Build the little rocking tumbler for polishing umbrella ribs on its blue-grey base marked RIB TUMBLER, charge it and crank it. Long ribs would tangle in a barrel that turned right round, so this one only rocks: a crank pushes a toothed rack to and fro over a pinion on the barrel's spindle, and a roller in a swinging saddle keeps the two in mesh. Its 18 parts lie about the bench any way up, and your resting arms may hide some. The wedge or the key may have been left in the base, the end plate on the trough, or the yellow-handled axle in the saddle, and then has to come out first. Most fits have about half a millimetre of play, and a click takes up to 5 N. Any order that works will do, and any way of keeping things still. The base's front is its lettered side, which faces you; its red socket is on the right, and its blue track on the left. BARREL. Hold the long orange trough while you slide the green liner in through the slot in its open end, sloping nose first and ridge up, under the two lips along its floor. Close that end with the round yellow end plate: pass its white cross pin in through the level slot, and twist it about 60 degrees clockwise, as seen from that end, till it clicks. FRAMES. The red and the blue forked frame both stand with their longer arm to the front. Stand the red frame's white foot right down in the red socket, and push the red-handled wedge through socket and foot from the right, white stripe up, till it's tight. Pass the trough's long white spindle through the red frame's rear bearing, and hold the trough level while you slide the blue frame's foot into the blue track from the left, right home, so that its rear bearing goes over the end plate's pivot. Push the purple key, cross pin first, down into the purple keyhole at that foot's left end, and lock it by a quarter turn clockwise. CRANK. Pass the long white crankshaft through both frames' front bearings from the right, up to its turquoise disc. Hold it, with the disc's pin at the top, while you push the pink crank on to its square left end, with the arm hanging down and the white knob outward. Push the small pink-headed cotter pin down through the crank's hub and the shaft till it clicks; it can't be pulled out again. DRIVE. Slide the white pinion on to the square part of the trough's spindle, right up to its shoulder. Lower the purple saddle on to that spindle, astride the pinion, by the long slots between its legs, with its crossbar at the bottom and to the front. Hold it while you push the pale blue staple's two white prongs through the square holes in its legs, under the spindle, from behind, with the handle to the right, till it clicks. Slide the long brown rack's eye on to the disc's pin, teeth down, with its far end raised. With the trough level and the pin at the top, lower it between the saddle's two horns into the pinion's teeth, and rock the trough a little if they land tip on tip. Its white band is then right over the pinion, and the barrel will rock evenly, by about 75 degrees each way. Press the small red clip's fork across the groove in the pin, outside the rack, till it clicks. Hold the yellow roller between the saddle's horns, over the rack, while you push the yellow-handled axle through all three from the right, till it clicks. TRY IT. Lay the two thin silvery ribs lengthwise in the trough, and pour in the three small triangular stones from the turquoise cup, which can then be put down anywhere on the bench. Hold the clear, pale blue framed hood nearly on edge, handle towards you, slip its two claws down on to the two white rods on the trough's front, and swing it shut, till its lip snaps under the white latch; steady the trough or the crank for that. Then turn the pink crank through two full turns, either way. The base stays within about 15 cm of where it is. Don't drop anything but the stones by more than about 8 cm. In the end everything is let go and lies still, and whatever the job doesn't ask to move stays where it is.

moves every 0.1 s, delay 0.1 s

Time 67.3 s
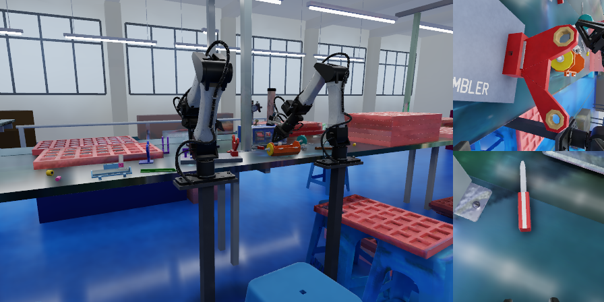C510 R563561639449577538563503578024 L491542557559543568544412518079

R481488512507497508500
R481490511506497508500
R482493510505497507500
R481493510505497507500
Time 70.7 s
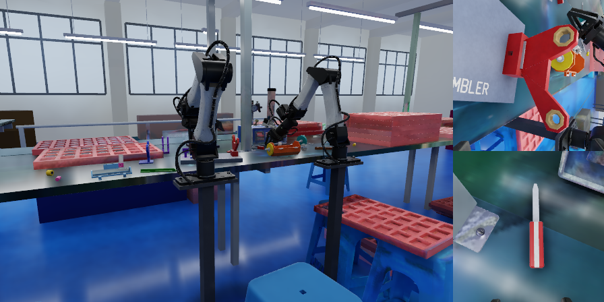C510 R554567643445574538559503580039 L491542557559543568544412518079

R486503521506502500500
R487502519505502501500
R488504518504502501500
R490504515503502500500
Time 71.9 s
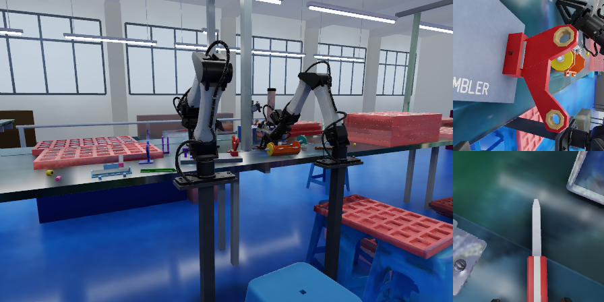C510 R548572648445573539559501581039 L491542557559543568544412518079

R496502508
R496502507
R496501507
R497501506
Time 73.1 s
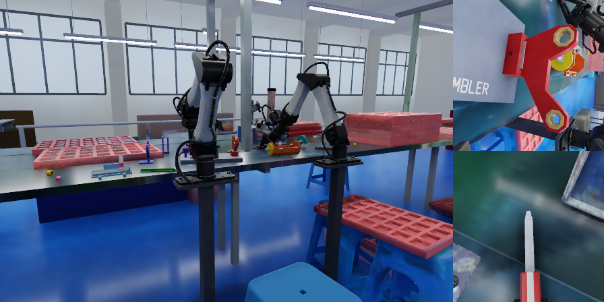C510 R546572651445572542560500580011 L491542557559543568544412518079

R501501499499500500489
hold
R501501499
R501501499
R501501499
R501501499
R501501499
R500501498
R500501498
hold
hold
hold
R501501499
hold
hold
R500501499
R500501499
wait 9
R502497497499500499490 L500506486497500506500
R503492496498500498490 L500513472496501512500
R503490495497500498490 L500516466495502514500
R504480494497500498490 L502522467495503519500
R504469493497499498490 L503528470493503522500
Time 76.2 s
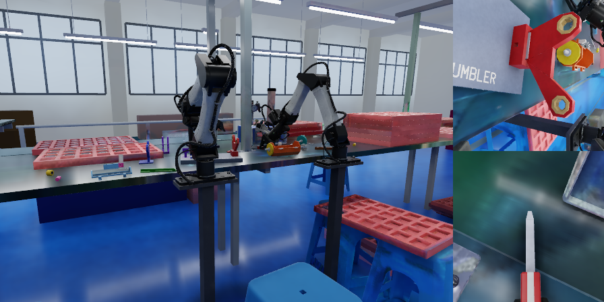C510 R547571650446574540560501580011 L490543551555550567554417517079

R505455495 L504527477494503523500
R503441499 L504523483497503523500
R501437502504498502490 L500520489498501521500
R504437498504497501490 L498518493499500520500
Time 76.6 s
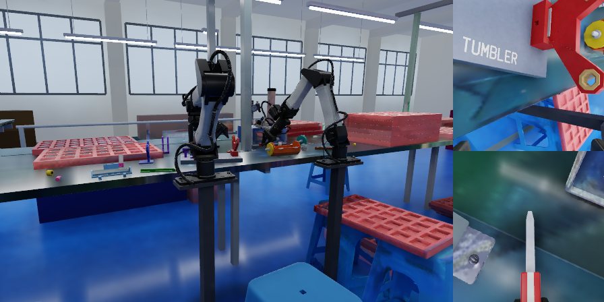C510 R549562647449578535560503580011 L493547546547561564570431515079

R509441491503495500490 L497516497500500520500
R513447486502494499490 L497514498501500520500
R512454476502491498490 L497512501503500520500
R510460468502489497490 L496508505505499520500
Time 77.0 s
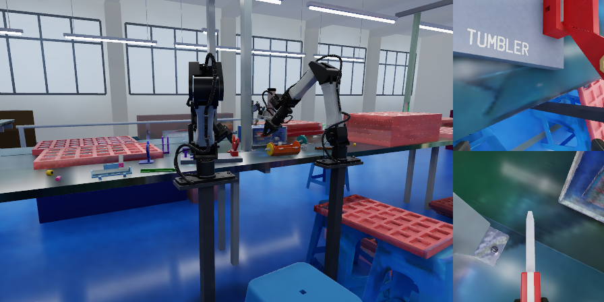C510 R552550643450580533558503581011 L495551544538569562582444512079

R508465459501487496490 L496506508507499520500
R506470454501485496490 L497503512509499519500
R505475450500483496490 L497501515511498519500
R505481447499483496490 L498499517511498518500
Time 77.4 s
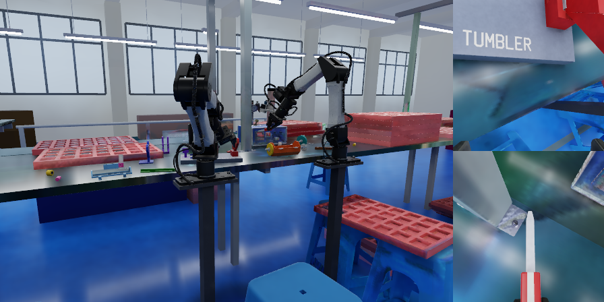C510 R555542633452583527550500587011 L498552545530572563591458504079

R504486445498480497490 L502497520513498519500
R502488443498477499490 L504496522514498520500
R500490453499479500490 L503495521514498517500
R495490458500477504490 L508491526516498516500
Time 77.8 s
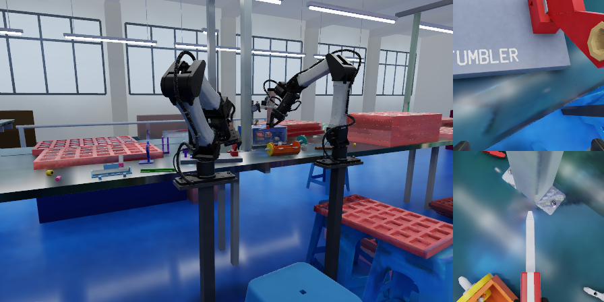C510 R556538619451586517535501594011 L502554548521572566597475496079

R490489461500474507490 L514489530518499517500
R483487465502472510490 L521489535517501515500
R477485469504471513490 L521486540517500512500
R470486474505471516490 L517481541516498508500
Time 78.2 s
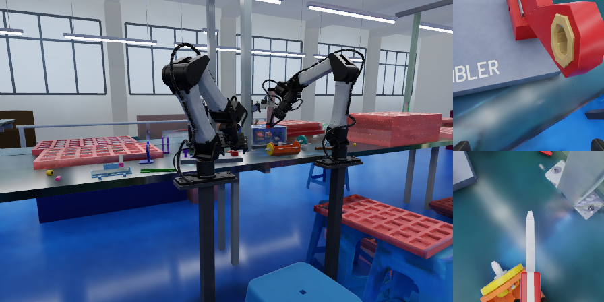C510 R552537611446584505514504599011 L507559552512573567599493490079

R466489478506472518490 L517476539516499505500
R462501480507476518490 L512477530514498502500
R459513482507480517490 L507481520511498501500
R463518484506484515490 L504484513508498500500
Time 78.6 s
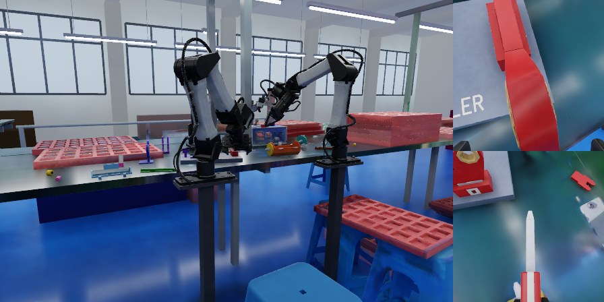C510 R544538604437578493493503600011 L511557558510569572599497489079

R468522485506489512490 L504485511507498500500
R471523487507493511490 L503486511507498500500
R473526485506495510490 L503486511507498500500
R477528483504498509490 L503486511507498500500
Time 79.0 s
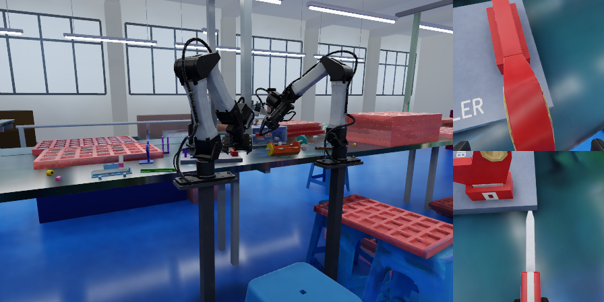C510 R537549597436575487483502599011 L511557558510568572599498489079

R481526485504500508490 L503486511507498500500
R484522487504501508490 L503487509506499500500
R485512493505502508490 L502491507504499500500
R486508495505502507490 L501496503
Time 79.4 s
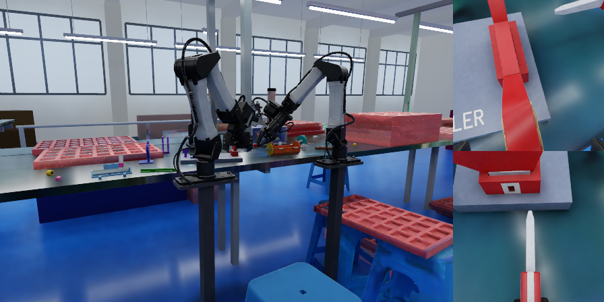C510 R535560590436575485481504598011 L512554561509564576600498490079

R488506496504502507490
R490506495504501506490
R493507495503501505490
R493504496503501505490
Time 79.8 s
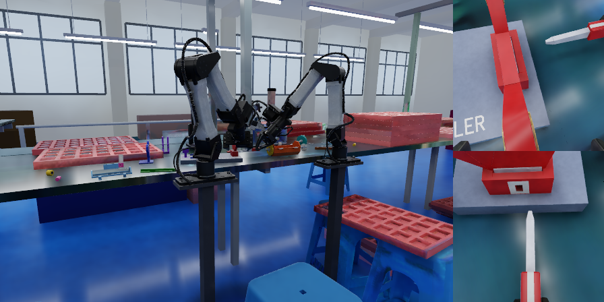C510 R533564587435575486482503598011 L512553561508564577600498491079

R491501497503500505490
R490500498503500505490
R489499497503500504490
R488499497502500504490
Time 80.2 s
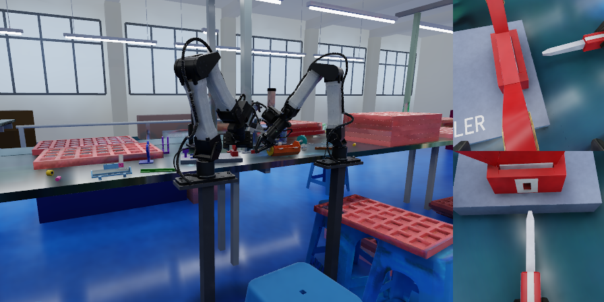C510 R532565585435575485482503598011 L512553561508564577600498491079

R489497498503500505490
R490495501503500505490
R490492504504500506490
R491492504503500506490
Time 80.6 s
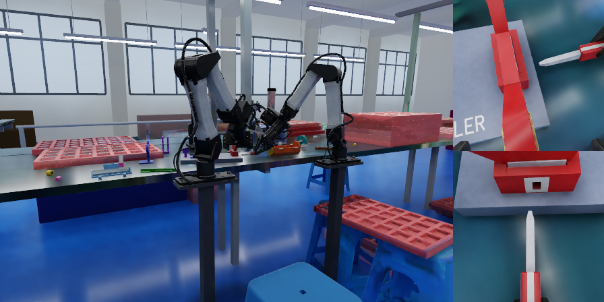C510 R532567584436575484481504598011 L512553561508564577600498491079

R491492504503500506490
R491492504504500506490
R492492504503500506490
R494494503503500504490
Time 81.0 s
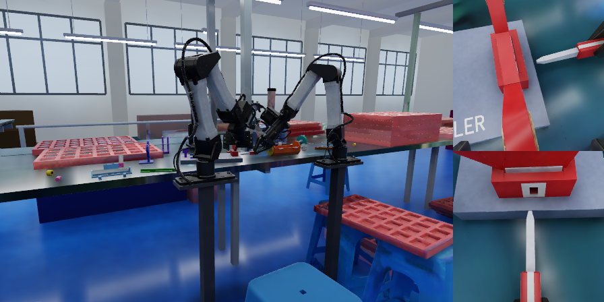C510 R530566584434574486481502598011 L512553561508564577600498491079

R497497501501500503490
hold
hold
R503502498
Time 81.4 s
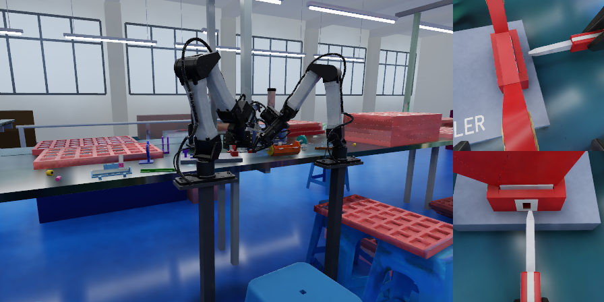C510 R529564585432572487481500598011 L512553561508564577600498491079

R503502498
R502501498
hold
hold
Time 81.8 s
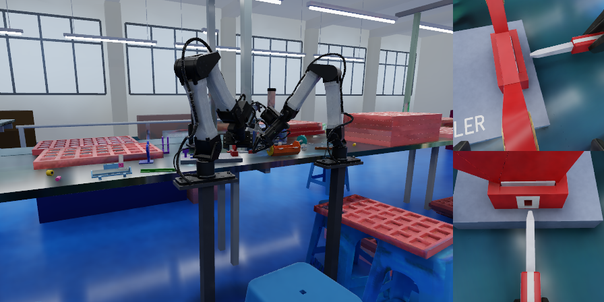C510 R529565585432572487481500598011 L512553561508564577600498491079

R498500498
R495500497499499501490
R493500497
R494500498
R495500500
R495500501
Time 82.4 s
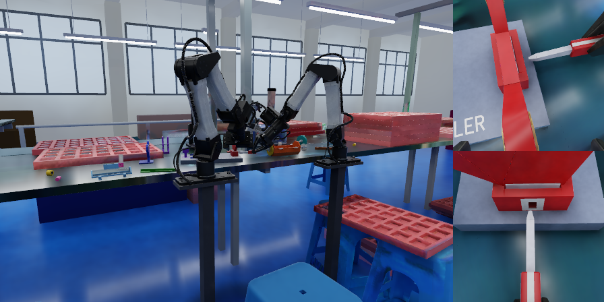C510 R529565584432572486481501598011 L512553561508564577600498491079

R495500501
R495500501
R496499501
R496498501
R495496501
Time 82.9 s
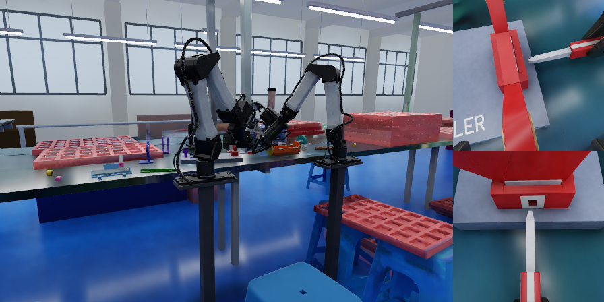C510 R529566584432572486481501598011 L512553561508564577600498491079

R496496501
R496496501
R496496500
R497497500
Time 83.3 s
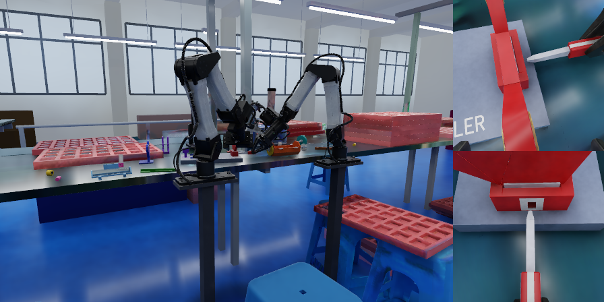C510 R528565584432572486481501598011 L512553561508564577600498491079

R498498500
R500500500
hold
hold
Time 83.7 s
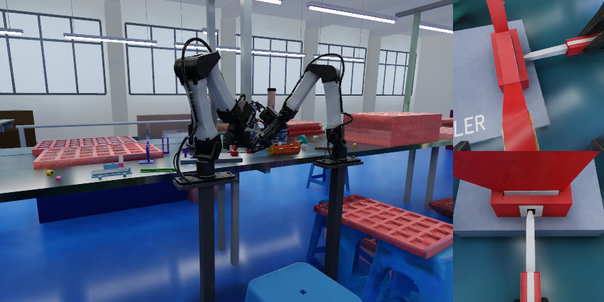C510 R527565584431571486481501598011 L512554561508564577600499491079

hold
R499500500499501501490
R497500501
R495499500
R493498500500500502490
R490495500
R491495500
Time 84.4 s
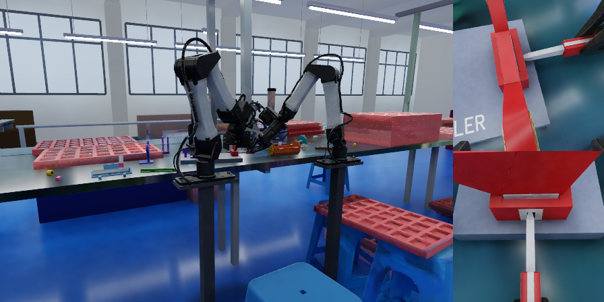C510 R526565584431571485481502598011 L512554561508564577600499491079

R491496500
R491496500
R493497500
R495498500
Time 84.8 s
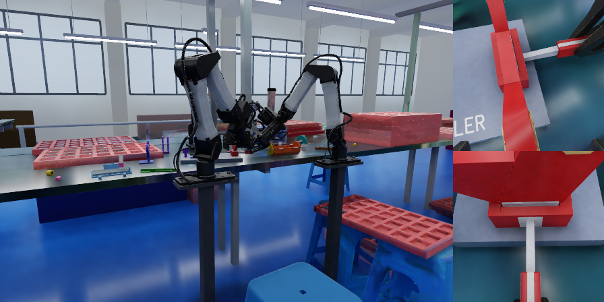C510 R525565584431571485481503598011 L512554561508564577600499491079

R497497500
R497497500
R497497500
R497497500
R497497500
R498497500
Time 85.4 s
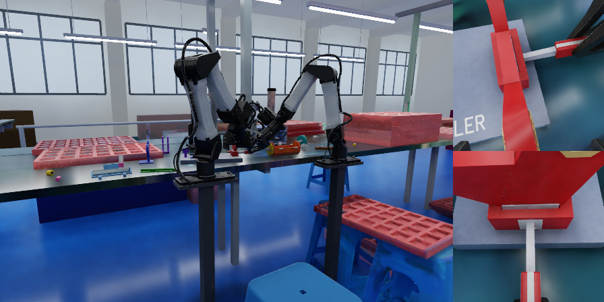C510 R524565584431571485481502598011 L512554561508564577600499491079

R498498500
R498497500
R498498500
R499498500
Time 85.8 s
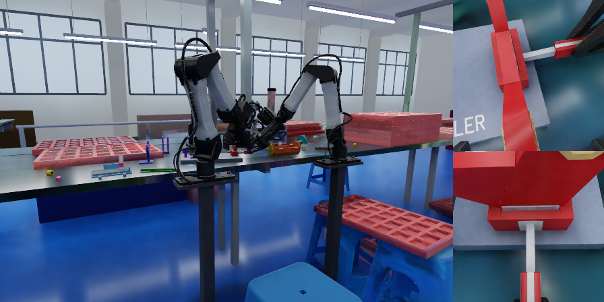C510 R524565584431571486481502598011 L512554561508564577600499491079

R499498500
R499498500
R499498500
R499498500
R499498500
R499498500
R499498500
R499498500
R499498500
R499498500
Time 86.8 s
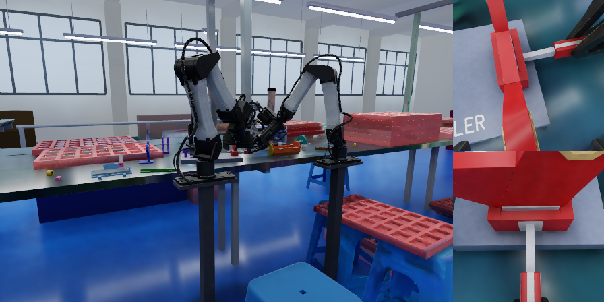C510 R524565584431571486481501598011 L512554561508564577600499491079

R499498500
R499498500
R499498500
R499498500
R499498500
R495497500500499503490
R491495501500498507490
R491495501500498507490
R489496500499498505490
R489497500499499503490
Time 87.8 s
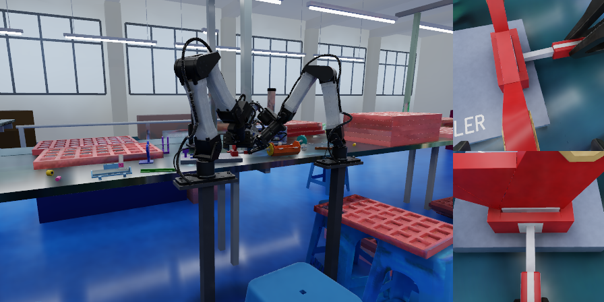C510 R523566584429569486481500598011 L512554561508564577600499491079

R486497499499499503490
R483497499
R481496498
R480496498
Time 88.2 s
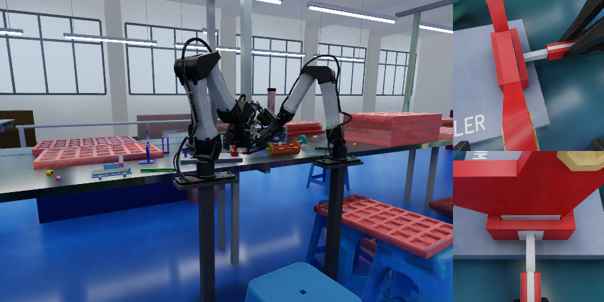C510 R521566583428568486481500598011 L512554561508564577600499491079

R482494498
R484493498499498502490
R484490498499497504490
R483487498500497505490
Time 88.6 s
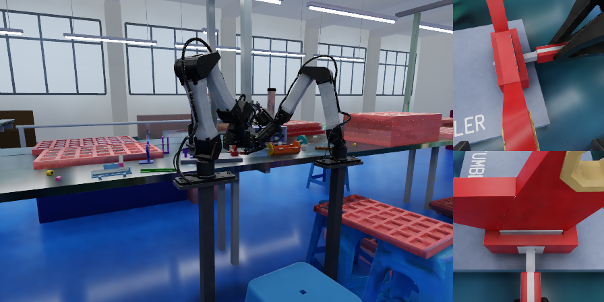C510 R519566583428568486481500598011 L512554561508564577600499491079

R481483498500496507490
R481483498500496507490
R478479498501496509490
R476476498501495510490
R474473498502495512490
R474473498502495512490
R471470497502494513490
R469466497503494514490
R468465497503494515490
R468465497503494515490
R468465497503494515490
R468465497503494515490
R468465497503494515490
R468465497503493515490
R468465497503493515490
R468465497503493515490
R468465497503494515490
R471468498503494513490
R474471499503495512490
R476475499502495511490
R477476500502496510490
R480479500502496509490
R482482500501497507490
R484485500501497506490
R487488501500498505490
R489491501500498503490
R491494501500498502490
R489492500500498503490
R486491499500498504490
R484487499500497505490
R481484499501496507490
R479481498501496509490
R477478498501495510490
R475475498502495511490
R472472498502494513490
R470469497503494514490
R469467497503493515490
R467464497504493516490
R464461497504492518490
R462457496504492519490
R462457496504492519490
R462457497504492519490
R462458497505492519490
R462457497505492519490
R462458497504492519490
R462458496504492519490
R462457496504492519490
R462457497505492519490
R465461497504493518490
R468464498504493516490
R470467499503494515490
R472470499503494514490
R475473499502495513490
R476475499502495512490
R478478499502495511490
R481481500501495510490
R482482500501496509490
R484485500500496508490
R487489500500497507490
R488490500500497507490
R486488500500496507490
R484487499500496508490
R481484499500495510490
R479480498501495511490
R476477498501494513490
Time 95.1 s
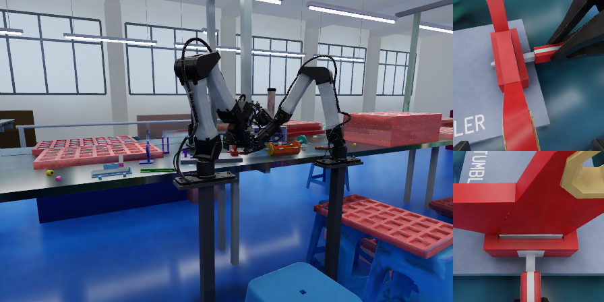C510 R519566583428568486481500598011 L512554561508564577600499491079

R476477498502494513490
R474473498502494514490
R471470497503493516490
R469467497503493517490
R467463497504492519490
R465460496504492520490
R463457496504491522490
R461454496505491523490
R459450495506490524490
R458449495506490525490
R458449495506490525490
R458449495506490525490
R458449495506490525490
R458449495506490525490
R458449495506490525490
R458449495506490525490
R458449495506490525490
R458449495506490525490
R461453496505491523490
R463456497505492521490
R465459497505492519490
R466460497505492518490
R468464498504493517490
R471467498503494515490
R472468498503494514490
R475472499503495512490
R477475499502496510490
R478477499502496509490
R481480499502497508490
R483483500501497506490
R484484500501497505490
R482482499501497506490
R480481498501496507490
R478477498502496509490
R475474497502495511490
R473471497503495512490
R471469497503494513490
R469465496503494515490
R467462496504493516490
R465459496504493518490
R464457496504492518490
R462454495505492520490
R460451495505491521490
R457447494506491523490
R457446494506491523490
R455443494506490525490
R455443494506490525490
R455443494506490525490
R455443494506490525490
R455443494506490525490
R455443494506490525490
R455443494506490525490
R455443494506490524490
R455443494506490524490
R455443494506490525490
R455443494506490525490
R455443494506490524490
R455443494506490524490
R456443494506490524490
R500500500500500500490
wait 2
R498498499
R498498499500499501514
R498498499500499501514
R499499499500500501512
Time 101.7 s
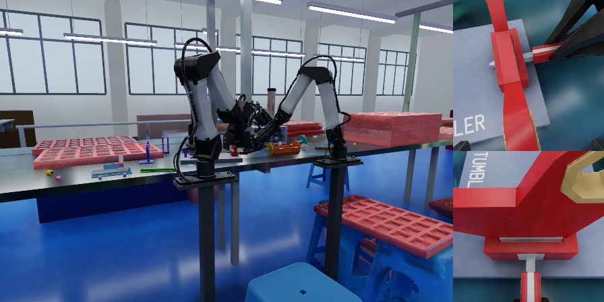C510 R516564582425564486479498598023 L512554561508564577600498491079

R505506500499501496500
R508510501498502494500
R509510501498502494500
R509510501498502494500
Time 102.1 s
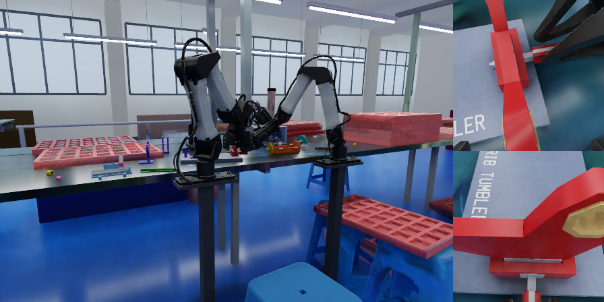C510 R515563582424563485479497598024 L512554561508564577600498491079

R508510500498502494500
R507509500499502494500
R506507501499501496500
R504504502500502497500
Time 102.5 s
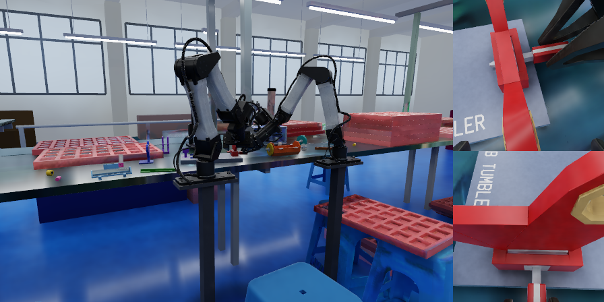C510 R517565581426566484479500598024 L512554561508564577600498491079

R501502502
hold
R499499502
R499499501
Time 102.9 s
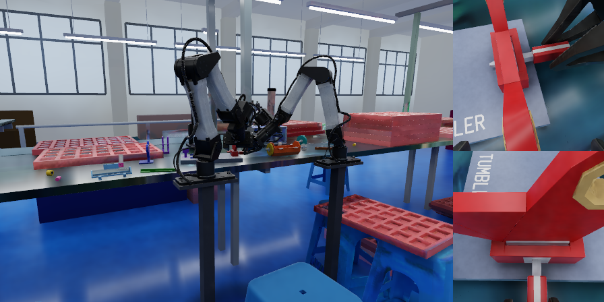C510 R518566582427567485480500598024 L512554561508564577600498491079

hold
hold
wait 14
R507495500500499500500 L489502489496500503465
R514492500499498499500 L478504479491500506465
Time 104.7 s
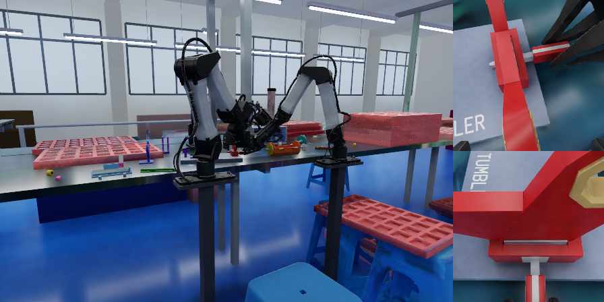C510 R518566582427567486480500598024 L512554561508564576600499491063

R520490498499498498500 L470506471488500508481
R531489500498499496500 L461503472484498510500
R539493500497500493500 L453504473481497511500
R537499497496499492500 L460504479482498510500
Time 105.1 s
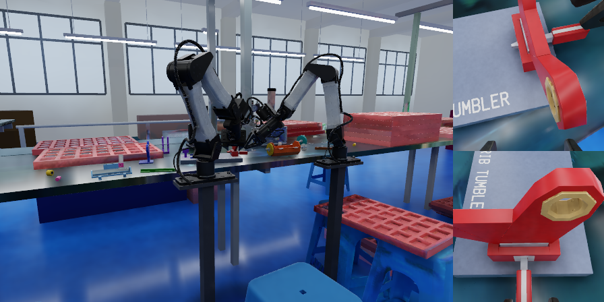C510 R522557585425565489483497599024 L502554554502573569600504493045

R538501503494504490500 L465493487483499507500
R540502508493508489500 L468485493483499505500
R539503509493510489500 L470483497485498504500
R539501513493513488500 L469483497483498503500
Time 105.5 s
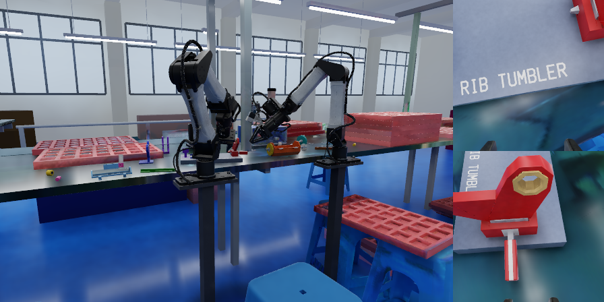C510 R529551590426567494491499600024 L490551553494581558600508499045

R540503516492517486500 L466486495480498502500
R536506515492516487500 L469488494482498501500
R535501517493517488500 L470485497482499498500
R534495518494517489500 L470486498481499496500
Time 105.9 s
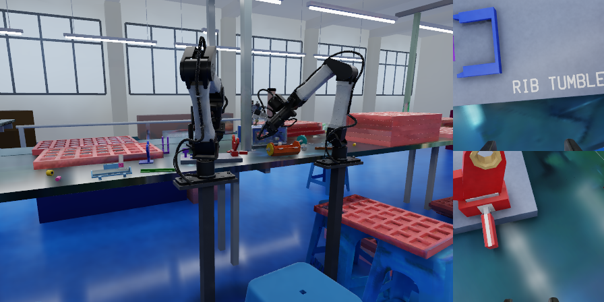C510 R539550596432573502506503600024 L480546554490589545600509504045

R531492518495516490500 L471486500482499496500
R531490518495516491500 L471485503485498495500
R532492516495516491500 L472485503486499493500
R536493515494517491500 L467485507486497492500
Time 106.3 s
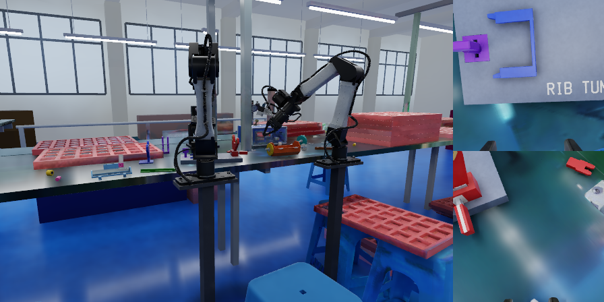C510 R546546602437577511522505597024 L469542559492595531599506509045

R528496509495512492500 L478489502489499494500
R528495508495512492500 L482491506491500494500
R529494508495513492500 L482492509492499494500
R534491512494516492500 L475491519493498493500
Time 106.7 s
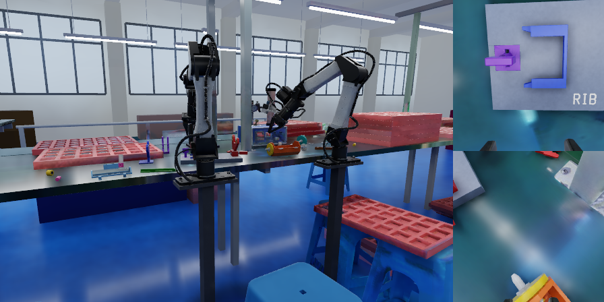C510 R554543606442580516534506594024 L460539564495597524599502512045

R527493508495512493500 L480493513495498495500
R531491508495514493500 L485500510496499496500
R537491507494516492500 L489506508496500496500
R537491508494515492500 L489507509496499496500
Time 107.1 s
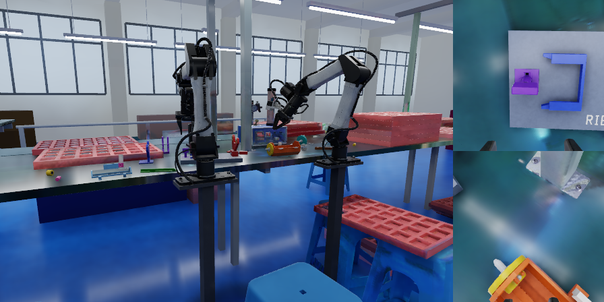C510 R561539610448582522547507588024 L454538570496597523599500516045

R539487508495517492500 L491510506497499497500
R541488506494518491500 L495511502498499498500
R538491503493516491500 L498509501
R541489502493517491500 L498508500
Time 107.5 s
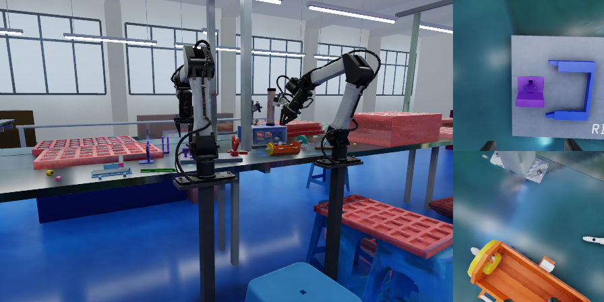C510 R571533615456585529562505578024 L452541572497598521599499517045

R543489501493518491500 L499508497498500498500
R539491499493516492500 L500508495497500498500
R539490497494516493500 L499507495497500498500
R537490495493515493500 L499507495497500498500
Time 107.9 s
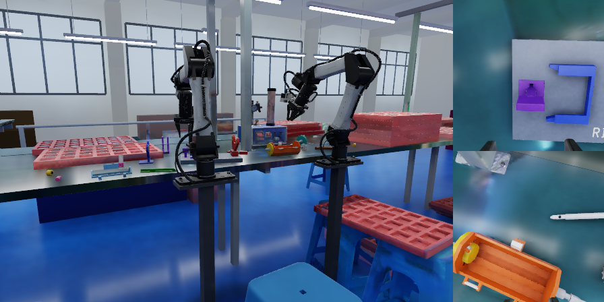C510 R581528617464587533574505568024 L452541572497598522599500517045

R537491495493515493500 L499507495497500498500
R529493495494511494500 L499507495497500498500
R525496493495509495500 L500507495497500498500
R522497493495508495500 L500507495497500498500
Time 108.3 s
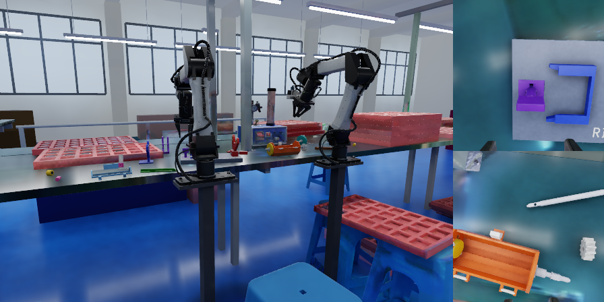C510 R589524618471589535581504558024 L452542572497598521599499517045

R521496494495508495500 L500505496498500498500
R518495495496508496500 L500503497
R516497495496507496500 L501501498
R515499495496506496500 L501500498
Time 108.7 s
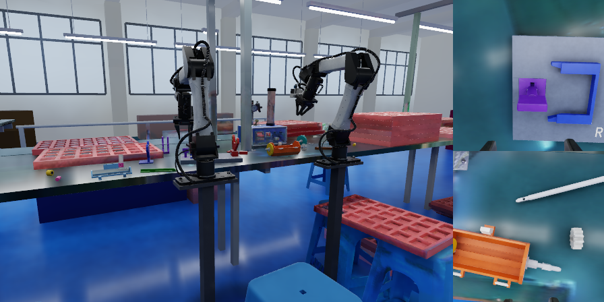C510 R592522618474590536585503553024 L451543572498598520599498517045

R515497496497505497500 L501500498
R515496497497505497500 L501500498
R514496496497505497500
R511498495497503497500
